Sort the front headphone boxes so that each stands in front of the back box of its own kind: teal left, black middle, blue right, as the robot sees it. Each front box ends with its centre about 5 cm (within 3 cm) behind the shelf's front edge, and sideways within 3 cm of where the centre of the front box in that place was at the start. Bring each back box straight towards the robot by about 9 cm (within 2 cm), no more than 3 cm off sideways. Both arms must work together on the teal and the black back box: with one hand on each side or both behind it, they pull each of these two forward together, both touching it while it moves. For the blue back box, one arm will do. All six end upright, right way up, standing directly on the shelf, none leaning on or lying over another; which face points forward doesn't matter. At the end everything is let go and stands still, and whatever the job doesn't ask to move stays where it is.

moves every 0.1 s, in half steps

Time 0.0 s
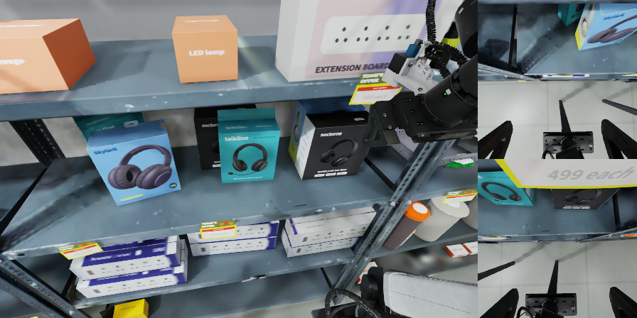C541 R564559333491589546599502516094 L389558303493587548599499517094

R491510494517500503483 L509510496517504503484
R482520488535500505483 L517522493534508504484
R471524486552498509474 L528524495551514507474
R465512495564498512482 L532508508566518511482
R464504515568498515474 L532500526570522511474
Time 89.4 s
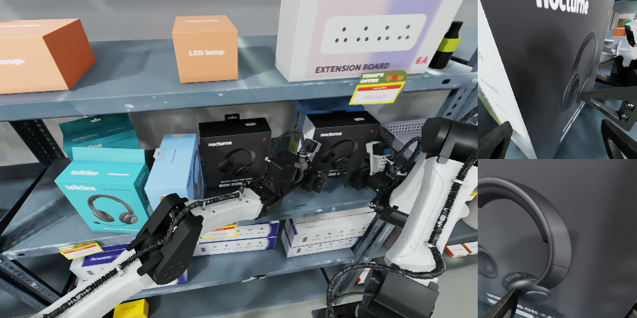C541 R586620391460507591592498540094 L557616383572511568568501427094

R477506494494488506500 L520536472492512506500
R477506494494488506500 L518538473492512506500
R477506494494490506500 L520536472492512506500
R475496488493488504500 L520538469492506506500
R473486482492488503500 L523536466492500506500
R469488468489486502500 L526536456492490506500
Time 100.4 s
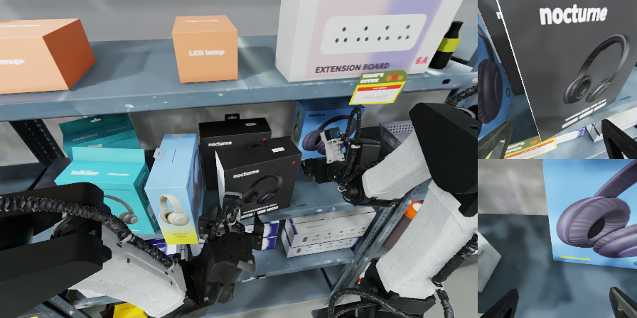C541 R556616385476542588597501526094 L495613336515518597599501485095

R505490511507508500500
R503492508506504501500
R501494504
hold
hold
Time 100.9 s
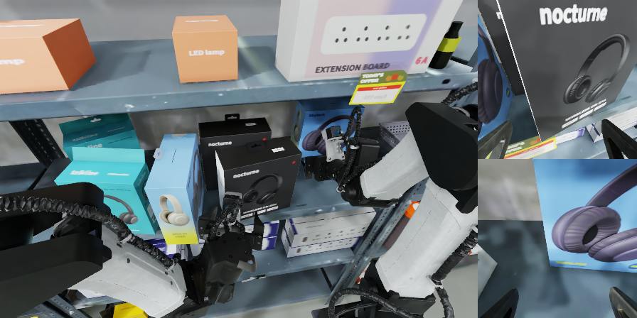C541 R557614386479538590597501522094 L495613336515518597599501485095

hold
R499504498
R499504498
R499504498
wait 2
R493504526503514501500
R491506554507526500500
R484508573513540501500
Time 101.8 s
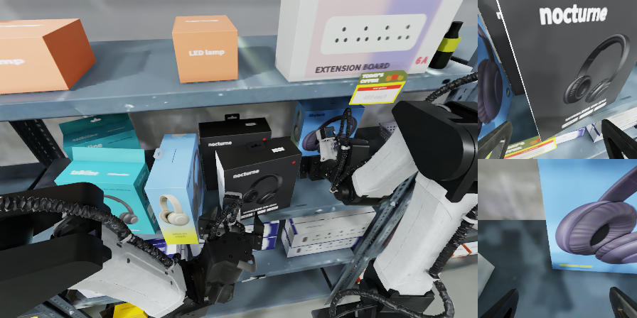C541 R553618390482539590598501519094 L495613336515518597599501485095

R493502579520550501500
R511504574527560501500
R527510569532566500500
R543504553529560500500
R552494538526550499500
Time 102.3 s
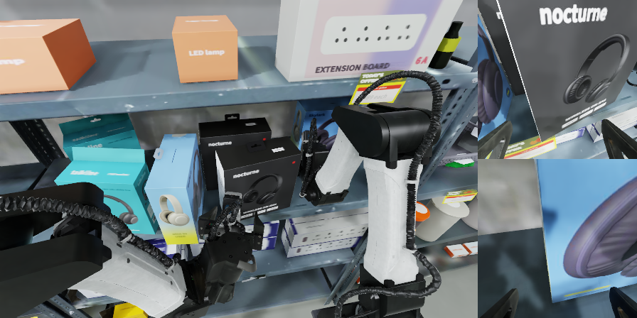C541 R551626403509531595600497491094 L495613336515518597599501485095

R564476520523534502500
R569474509516522502500
R568482493511512502500
R570490479506508501500
R561498469
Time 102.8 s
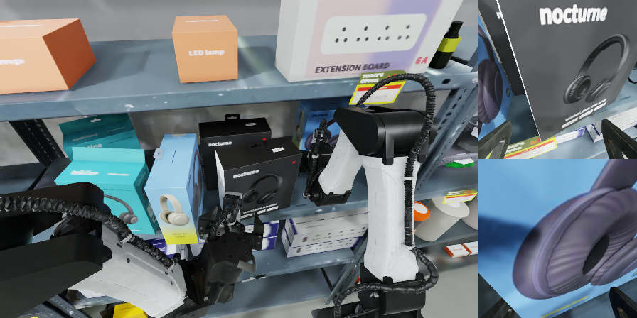C541 R559623405519523595598499481094 L495613336515518597599501485095

R560500464503502498500
R564496466
R565494468505500497500
R565494471504498495500
R564494474504498495500
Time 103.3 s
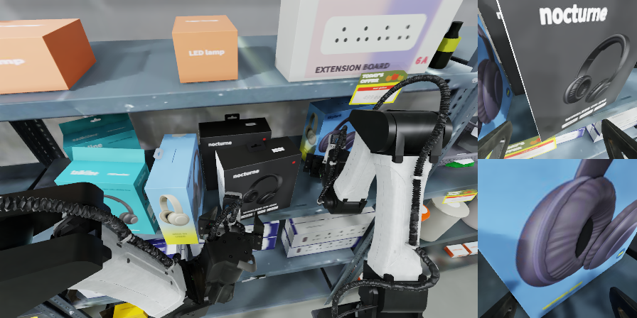C541 R570624400518522596598502481094 L495613336515518597599501485095

R561494476504496495500
R559494477504496495500
R556496479503496493500
R552498480503496493500
R532502483501496494500
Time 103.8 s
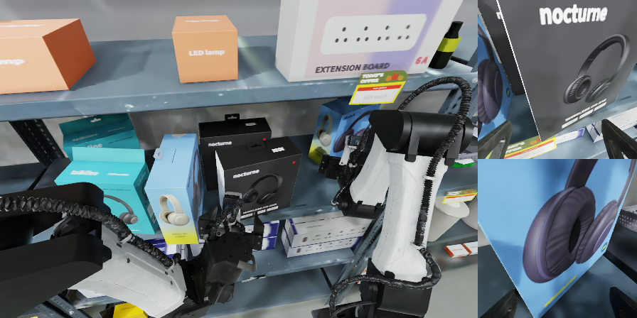C541 R582622398518519597598502481094 L495613336515518597599501485095

R519504485499496496500
R500504483499496496500
R493502478
R479498468
R465494463497498495500
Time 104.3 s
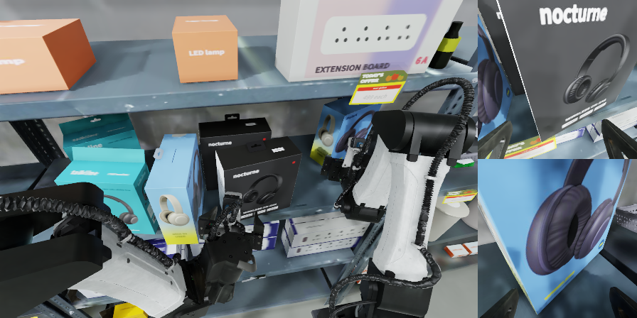C541 R582623395517520597598502482094 L495613336515518597599501485095

R470472462497498495500
R479442468
R495416460504502495500
R498424446
R493462432491502497500
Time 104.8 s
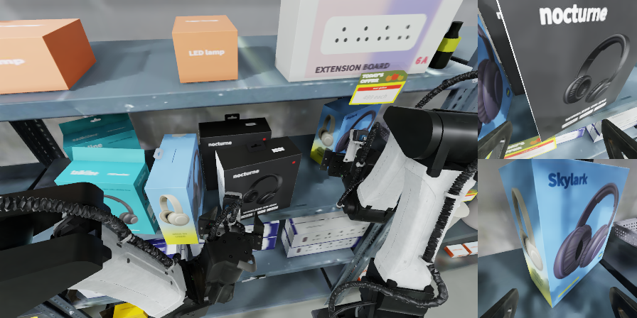C541 R577609389515513598599502484094 L495613336515518597599501485095

R494492430486504497500
R493530435480504499500
R494550441480504499500
R498544458484504498500
R501528473489502498500
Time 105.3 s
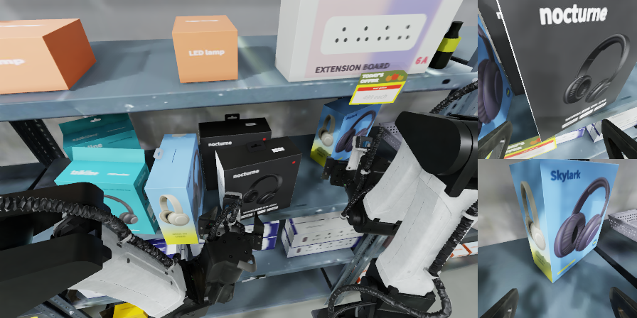C541 R576611380516520597599501483094 L495613336515518597599501485095

R502514484493502497500
R503512486495502496500
R503512486496502498500
R503512486496502498500
R502510489
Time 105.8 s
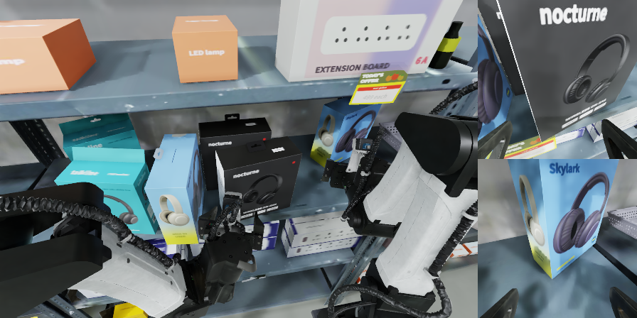C541 R576612378517521596599501483094 L495613336515518597599501485095

R503504493
hold
hold
hold
hold
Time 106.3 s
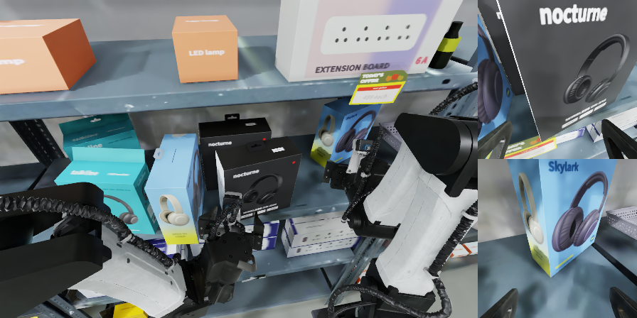C541 R576612378517521596598500482094 L495613336515518597599501485095

hold
hold
R513494508500502500483
R526488517500504500483
R542482530502506499469
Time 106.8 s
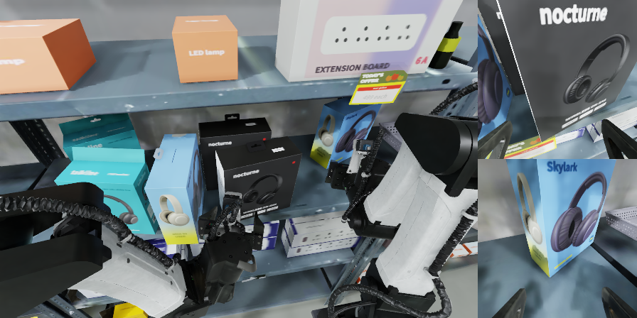C541 R578612378519521596598500481073 L495613336515518597599501485095

R553476544503508501477
R563478559503508501466
R566490566498504501477
R566508576496500501466
R562516581494498502477
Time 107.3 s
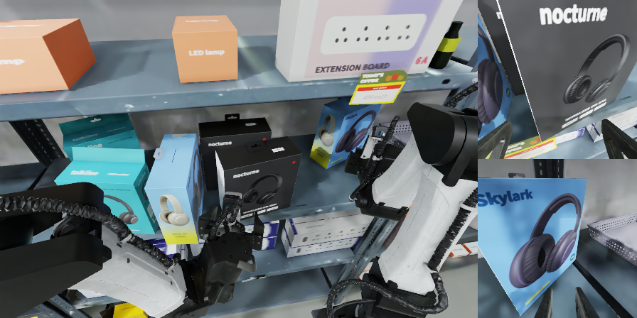C541 R591607388528516595596499472024 L495613336515518597599501485095

R559526591495492503476
R558532596495488503487
R560548600495484503500
R557560599495478503500
R546566582497476502500
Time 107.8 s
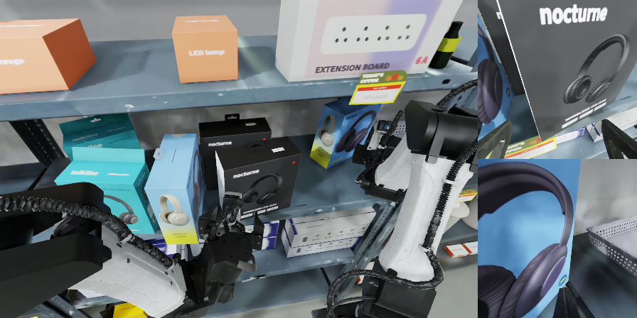C541 R606616408525515596597499474000 L495613336515518597599501485095

R536562568497474502500
R509542549499476503500
R490520543501480502500
R474504547501482502500
R471496553501486502500
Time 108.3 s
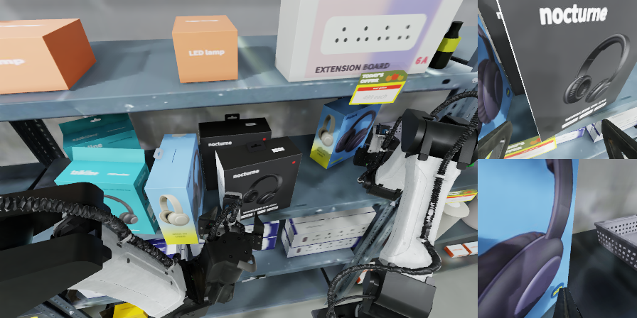C541 R610623416519514597598499481000 L495613336515518597599501485095

R466498561501482502500
R462506562499478503500
R462514562499476503500
R458516562499472503500
R449514561501470504500
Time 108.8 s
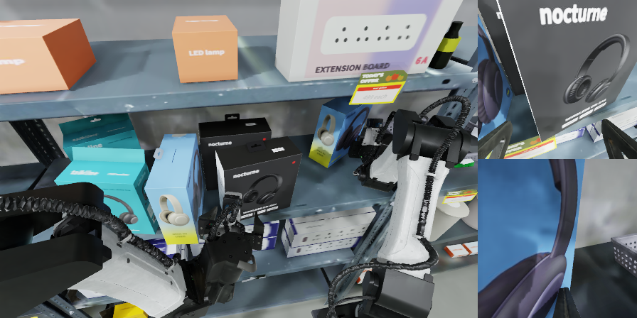C541 R607621426512509599599498488000 L495613336515518597599501485095

R442514561499468506500
R437512557499468506500
R434512556499468506500
R432514553499468506500
R432516553500468507500
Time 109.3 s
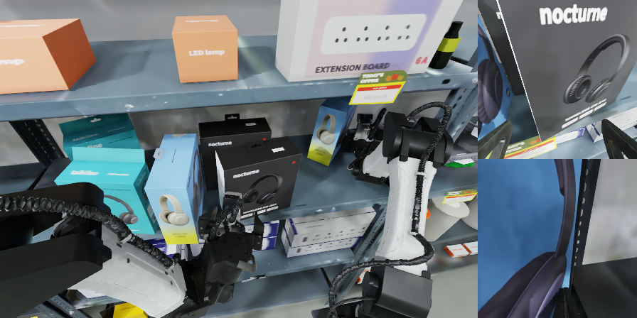C541 R601620435501504600600497499000 L495614336515518597599501485095

R437518542499470506500
R443518534497474507500
R457516522496478508500
R463514517494482509500
R480510506494484509500
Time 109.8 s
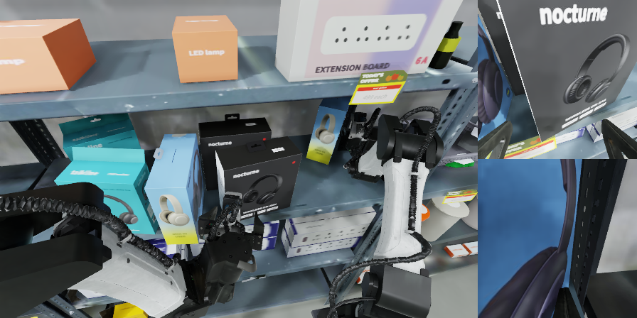C541 R597621439495502600600496505000 L495614336515518597599501485095

R495508496493484507500
R507504486493484507500
R518500476491486508500
R514494467488488508500
R509482460488492508500
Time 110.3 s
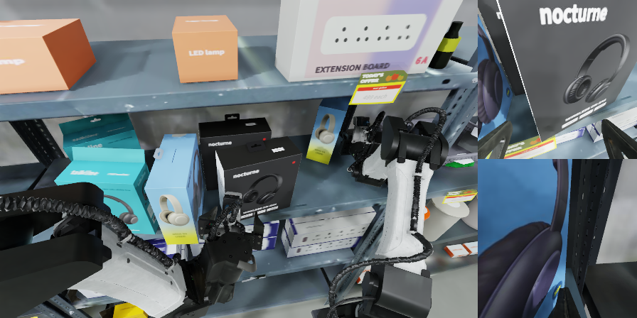C541 R599624436491505599600498509000 L495614336515518597599501485095

R499452448489496505500
R490424439491500501500
R485408414488512501500
R485408392484522498500
R483420374484532498514
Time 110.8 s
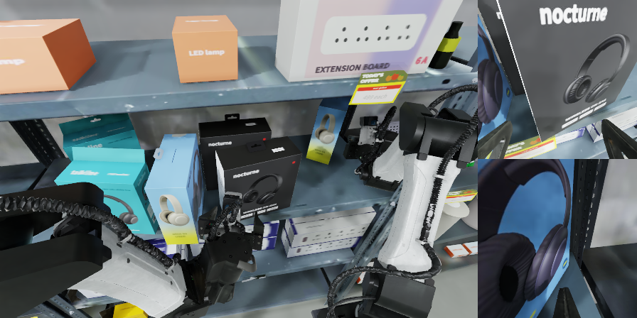C541 R596617419494515599600501505000 L495614336515518597599501485095

R484432369487538499514
R478450385493536500533
R475464401496532501523
R478468428501528502533
R478464442506526501521
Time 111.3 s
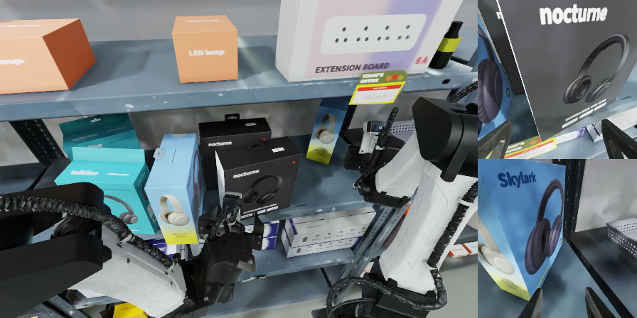C541 R589610394515522596599498485050 L495614336515518597599501485095

R489462469509518503511
R499462488512514504500
R509466499511510505500
R506470501511506505500
R501472502508502504500
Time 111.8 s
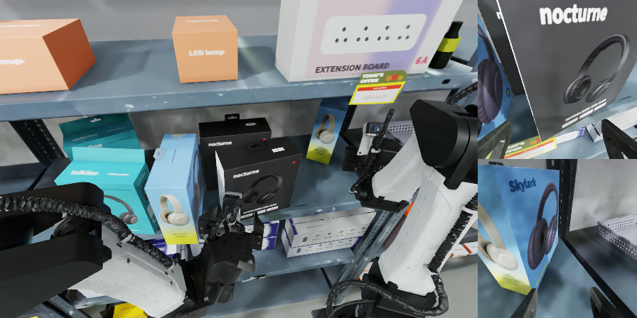C541 R588608391521521595598497479055 L495614336515518597599501485095

R498472501508502504500
R497476502508500504500
R497484502
R498496501
hold
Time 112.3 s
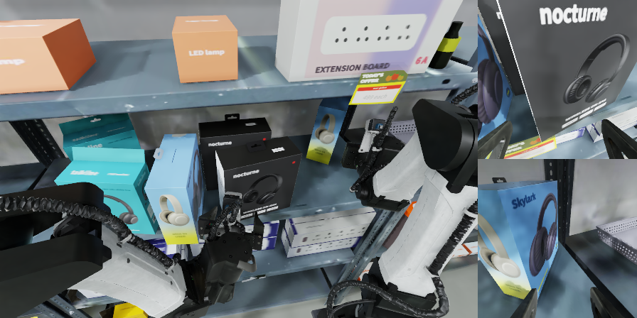C541 R588605391522518596598500478055 L495614336515518597599501485095

hold
R478494493502502499500
R457490486503504498500
R440486492508508497523
R443480505509514496523
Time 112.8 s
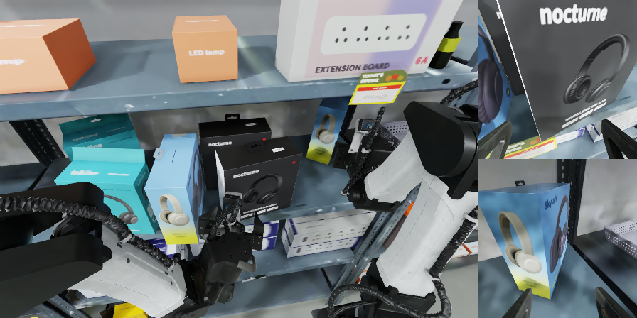C541 R579604391520516597598500479071 L495614336515518597599501485095

R451476521511522498528
R455476530511526498517
R459472547512534497509
R464474558511538495500
R489492556505536497500
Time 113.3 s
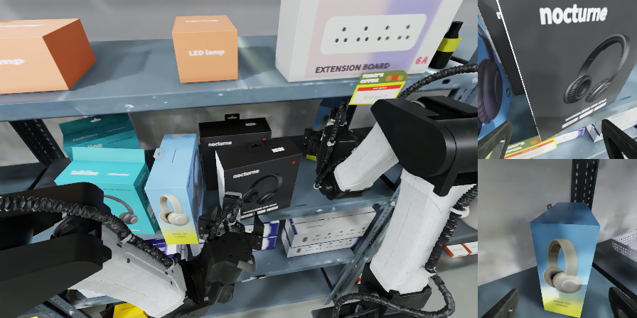C541 R565597397528508596596500471093 L495614336515518597599501485095

R512502550501530497500
R528516532496524498500
R524526518491516497500
R518532509489510498500
R513532508489506498500
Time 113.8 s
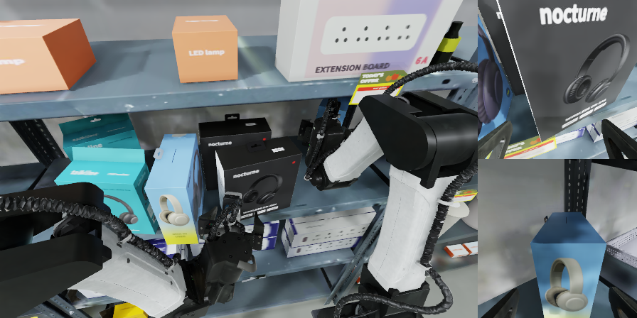C541 R564594402539503592592502461093 L495614336515518597599501485095

R511532509489504498500
R509532511488504496500
R508528509491504497500
R509520506493504497500
R507510503
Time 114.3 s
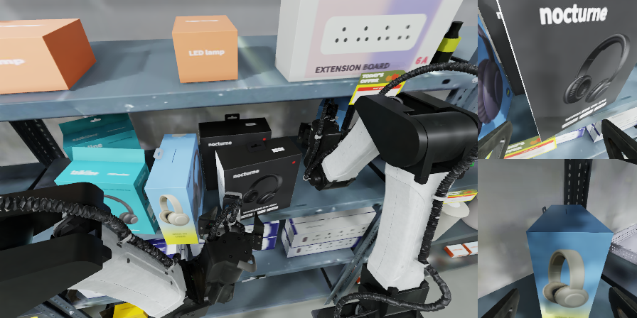C541 R565597403540507591592500460093 L495614336515518597599501485095

R506502501
hold
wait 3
R505498504
R513498508
R514500514
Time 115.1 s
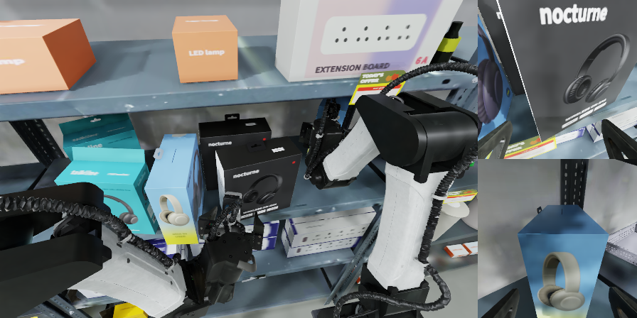C541 R567597404542506590591500458093 L495614336515518597599501485095

R511504519
R504508524
R502508528
R505508535497494499500
R508508540496494498500
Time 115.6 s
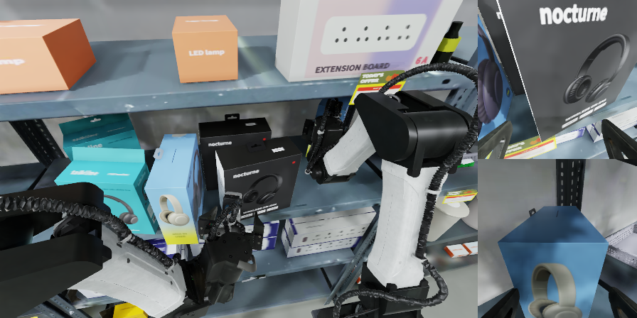C541 R570597409544505590590500456093 L495614336515518597599501485095

R514510546496494498500
R518512548496496498500
R513512534494496499500
R510510522494496499500
R508510509494498499471
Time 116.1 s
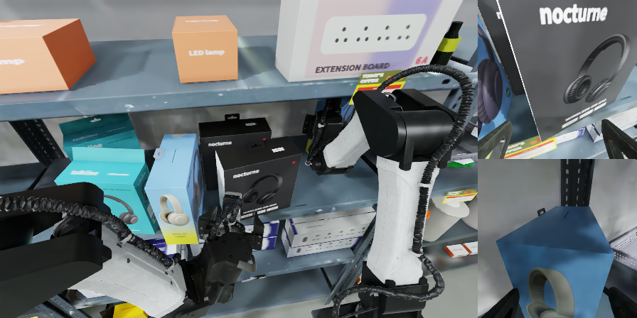C541 R572598416542505591591501458093 L495614336515518597599501485095

R506510506496498498471
R507510503496500498483
R505510504
R504510502
R504510502
R504492502
R504474502
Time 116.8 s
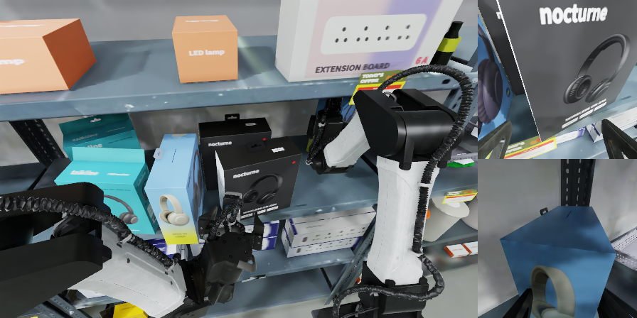C541 R572598416542506591591500458065 L495614336515518597599501485095

R503460501
R502446499
R502446496
R502448496
R501448497508498502500
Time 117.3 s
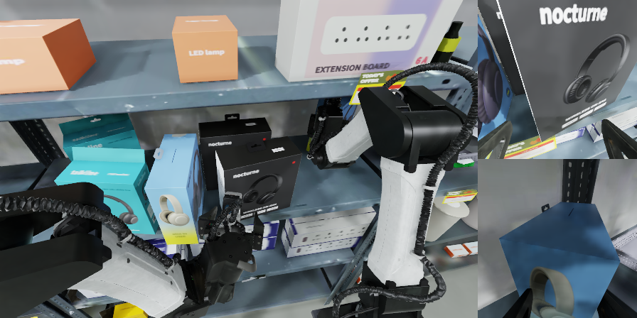C541 R573598417542511590591497458065 L495614336515518597599501485095

R501448497510498501500
R501448497510498501500
R501448497513498501500
R501450497513500501500
R499454498514500503500
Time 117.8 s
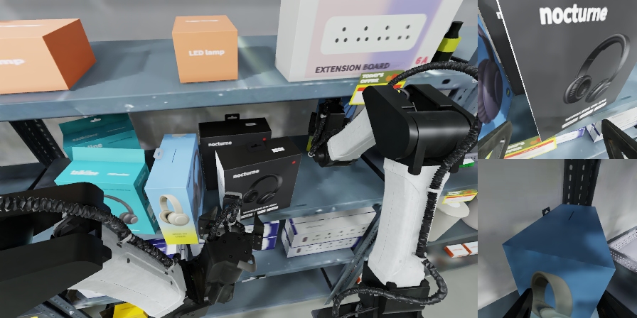C541 R573595416541511590591496459064 L495614336515518597599501485095

R500462500513500501500
R498480501508500502500
R497496502
hold
hold
